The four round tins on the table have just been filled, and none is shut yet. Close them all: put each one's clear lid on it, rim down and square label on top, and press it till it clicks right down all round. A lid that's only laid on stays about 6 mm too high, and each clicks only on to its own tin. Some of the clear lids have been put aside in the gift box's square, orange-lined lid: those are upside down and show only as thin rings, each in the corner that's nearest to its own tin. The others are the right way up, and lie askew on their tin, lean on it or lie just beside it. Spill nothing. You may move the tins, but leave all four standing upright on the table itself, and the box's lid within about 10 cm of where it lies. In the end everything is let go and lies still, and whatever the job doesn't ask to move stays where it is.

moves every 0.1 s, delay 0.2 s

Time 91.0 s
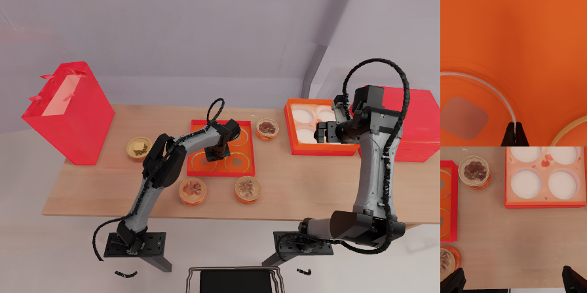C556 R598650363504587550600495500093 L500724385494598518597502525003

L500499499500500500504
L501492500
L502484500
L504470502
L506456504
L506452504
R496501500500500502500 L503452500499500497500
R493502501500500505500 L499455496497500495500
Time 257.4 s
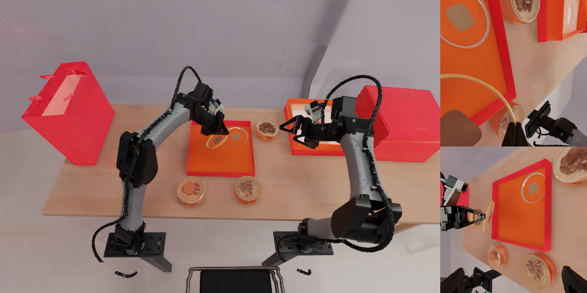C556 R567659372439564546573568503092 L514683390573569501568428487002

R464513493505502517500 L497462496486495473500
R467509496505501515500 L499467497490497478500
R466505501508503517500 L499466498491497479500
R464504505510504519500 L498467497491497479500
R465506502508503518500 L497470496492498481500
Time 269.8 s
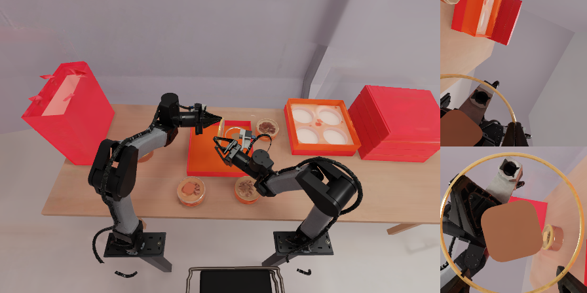C556 R502676372421495562510597522082 L509662389600505508502407536002

R502498501
R502498501
R502498501
R502498501
R502498501
R501498501
R501498501
R501498501
R501499500
hold
R501499499
R501499499
R501499498
R501499497
R501500497
R501500497
R501500497
R501500497
R501500497
R501500497
R501500498
R500499498
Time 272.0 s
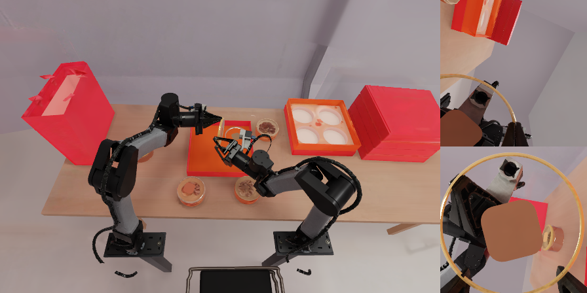C556 R502676372422494562510597522082 L509662389600505508502407536002

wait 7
R500500498
R499500497
R499500497
R499500497
R498501496
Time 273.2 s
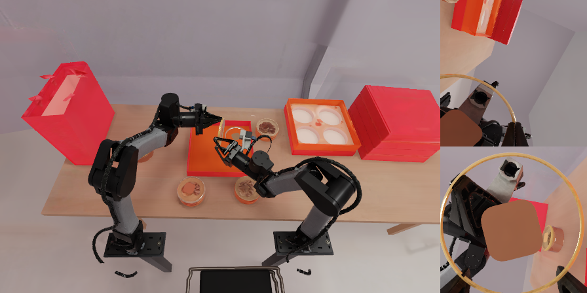C556 R502676371422494563510597522082 L509662389600505508502407536002

R498501496
R498501496
R497501496
R497501496
R497501496
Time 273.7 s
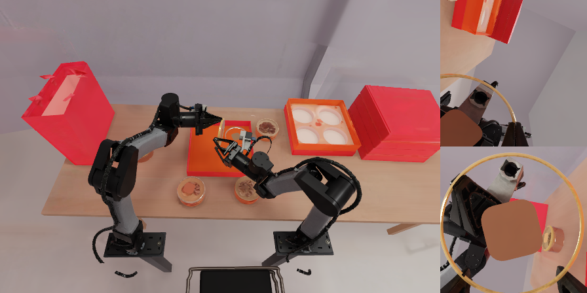C556 R502676371423493563510597522081 L509662389600505507502407536002

R497501496
R497501496
R497501496
R498501497
R498501497
R498501497
R498501497
R498501497
R498501497
R498501497
R498501497
R498501497499498499504
R498501498
R498501498
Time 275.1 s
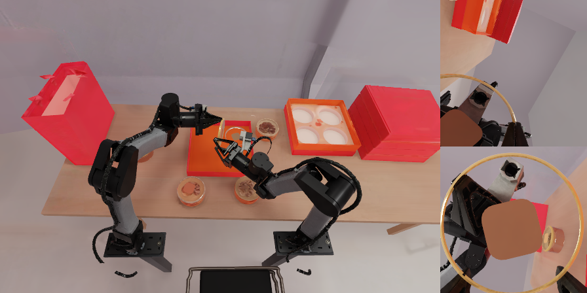C556 R502676371423493564509597522081 L509662389600505507502407537002

R498501499
R498501499
R499501499
R498501499
R498501499
R498501499
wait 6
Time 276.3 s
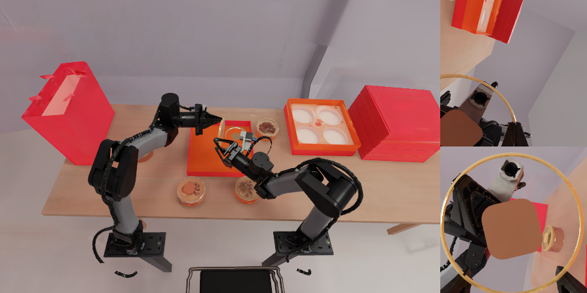C556 R502676370423494564510597521081 L509662389600505507502407537002

hold
R499502500
R500502499
R500503498
R500503498
R500503498
R500503498
R500503498
R500503498
R500503498
R500503498
R500503499
R500502499
R500502499
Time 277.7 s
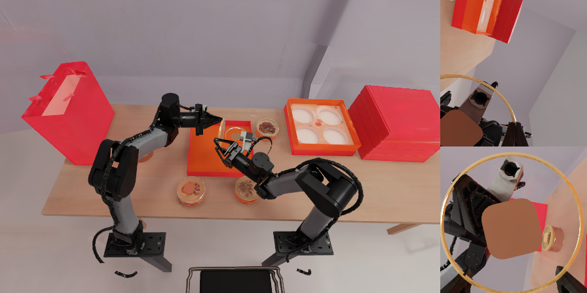C556 R502676370423494564510597522080 L509662388600505507502407536002

R500502499
R500502500
R500502500
R500502499
R499502499
R500502499
R500502500
R500502500
R499502499
R499502499
R499502499
R500502500
R500502500
R500502500
R499502499
R499502499
R499502499
R500502500
R500502500
R500502500
R499502499 L500500500500500500526
R499502499 L500500500500500500526
L500501499499501500516
L500501498
L500502497
L501502497
R505500501 L497502498
